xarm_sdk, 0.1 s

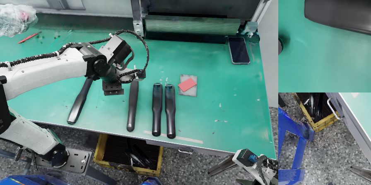R 35 -219 109, 29 49 -82, 87 -50 1, 36. L 298 211 110, 38 3 -92, -90 -19 -38, 81. Camera -83 -2 717, 48 17 -86, 19 -98 -9
right.set_servo_cartesian([34.5, -219.3, 108.7, 179.5, -34.5, 60.3])
right.set_gripper_position(326)
left.set_servo_cartesian([297.9, 211.4, 110.4, -157.6, -2.8, -79.1])
left.set_gripper_position(732)

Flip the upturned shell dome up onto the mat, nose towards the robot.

right.set_servo_cartesian([34.5, -219.3, 108.6, 179.4, -34.5, 60.3])
right.set_gripper_position(323)
left.set_servo_cartesian([351.2, 216.4, 121.9, -159.2, -15.9, -56.2])
left.set_gripper_position(735)
